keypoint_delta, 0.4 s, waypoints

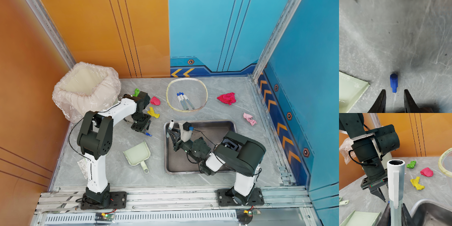R -13 772 402, -70 2 71, 68 31 66, 14. L -154 874 457, 12 99 -7, 42 1 91, 25. Camera 912, -2 84 55, 100 2 0

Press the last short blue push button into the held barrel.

R499501500509505510490496491 L496519499499499497504500505
